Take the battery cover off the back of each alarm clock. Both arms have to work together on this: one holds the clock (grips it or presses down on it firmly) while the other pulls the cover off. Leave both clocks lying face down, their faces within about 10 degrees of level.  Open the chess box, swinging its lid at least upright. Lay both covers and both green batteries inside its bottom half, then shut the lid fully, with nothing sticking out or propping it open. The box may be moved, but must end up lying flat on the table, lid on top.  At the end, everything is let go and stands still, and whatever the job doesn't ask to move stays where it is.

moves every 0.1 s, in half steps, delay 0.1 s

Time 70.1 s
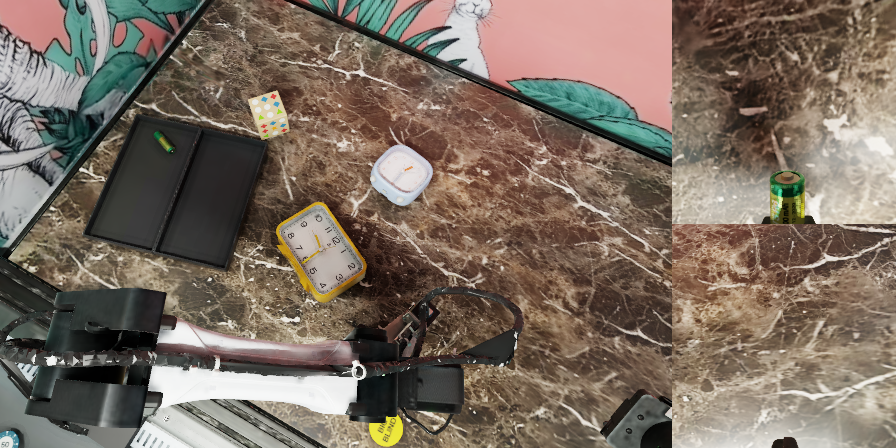C571 R587646247528587540582500443000 L507679265510598519574505433012

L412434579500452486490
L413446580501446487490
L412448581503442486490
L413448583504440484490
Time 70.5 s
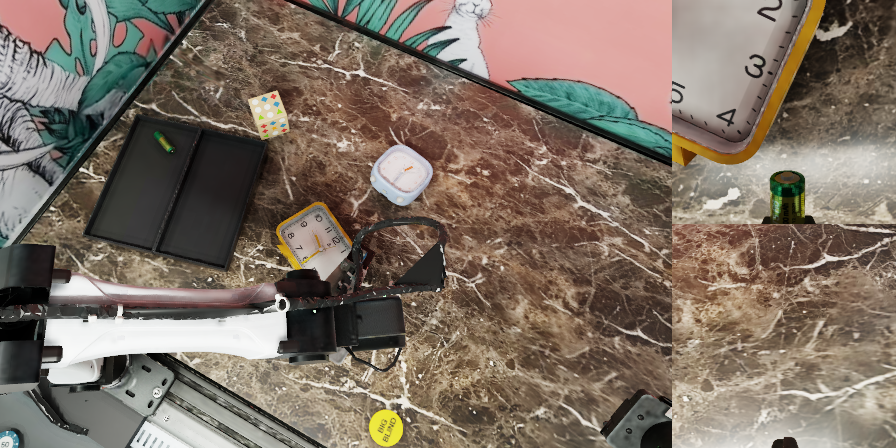C571 R587646247528587540582500443000 L492676277505598520587506451012

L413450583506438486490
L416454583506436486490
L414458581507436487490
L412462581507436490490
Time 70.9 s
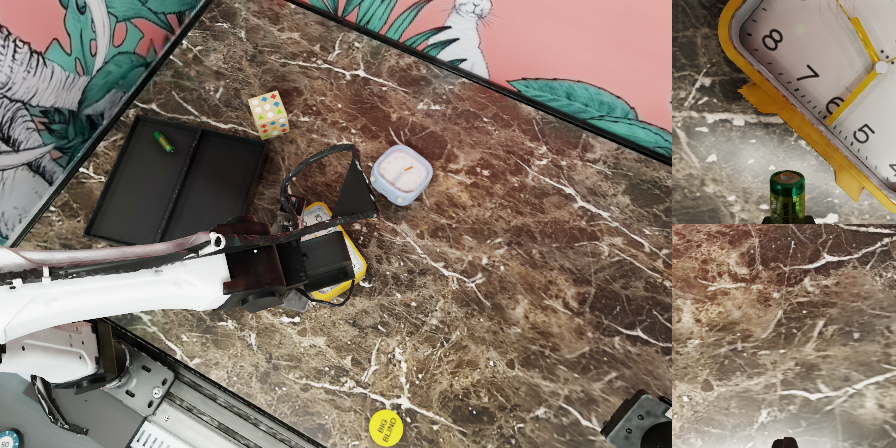C571 R587646247528587540582500443000 L473673293498598521599505488012

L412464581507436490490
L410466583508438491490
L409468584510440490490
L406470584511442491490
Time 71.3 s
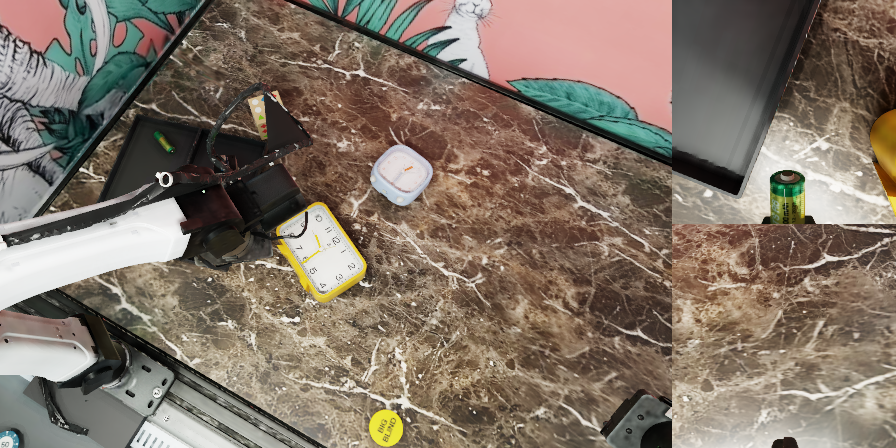C571 R587646247528587540582500443000 L459672305491598520598506519012

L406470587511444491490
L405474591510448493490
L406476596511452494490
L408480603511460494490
